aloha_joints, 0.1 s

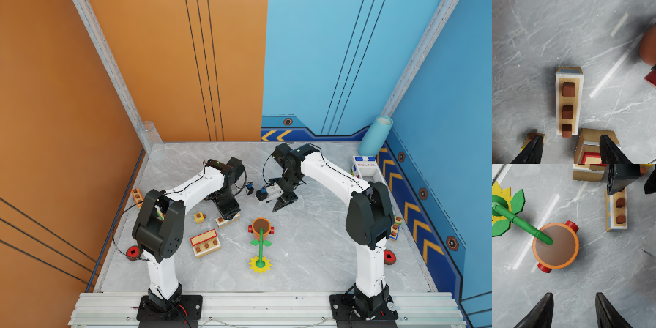R joints 31 117 103 -74 -29 -89, 300 -30 132, -22 43 -88, 86 50 3, 41. L joints -29 107 82 -65 0 29, 301 137 81, 0 -1 -100, -85 -52 0, 55. Camera -135 58 871, 65 1 -76, 0 -100 -1
[-0.514, 1.863, 1.439, -1.142, 0.006, 0.512, 0.59, 0.540, 2.039, 1.797, -1.294, -0.505, -1.554, 0.44]

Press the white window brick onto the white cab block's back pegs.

[-0.515, 1.876, 1.416, -1.128, -0.002, 0.531, 0.59, 0.532, 2.008, 1.779, -1.297, -0.504, -1.566, 0.43]
